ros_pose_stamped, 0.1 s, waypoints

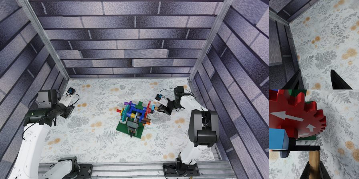R 349 -216 110, 19 64 -75, 93 -37 -8, 17. L 285 335 272, 67 7 -74, -35 -85 -40, 56. Camera -115 -36 903, 63 -1 -78, -2 -100 0
right_pose: {position: {x: 0.3487, y: -0.2162, z: 0.1098}, orientation: {x: -0.781, y: -0.513, z: -0.270, w: 0.231}}
right_gripper: {position: 0.0172}
left_pose: {position: {x: 0.2849, y: 0.3354, z: 0.2723}, orientation: {x: -0.901, y: 0.242, z: -0.335, w: 0.129}}
left_gripper: {position: 0.0556}

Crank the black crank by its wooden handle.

right_pose: {position: {x: 0.3476, y: -0.2182, z: 0.1367}, orientation: {x: -0.780, y: -0.519, z: -0.273, w: 0.218}}
right_gripper: {position: 0.0000}
left_pose: {position: {x: 0.2856, y: 0.3346, z: 0.2719}, orientation: {x: -0.901, y: 0.243, z: -0.337, w: 0.128}}
left_gripper: {position: 0.0553}
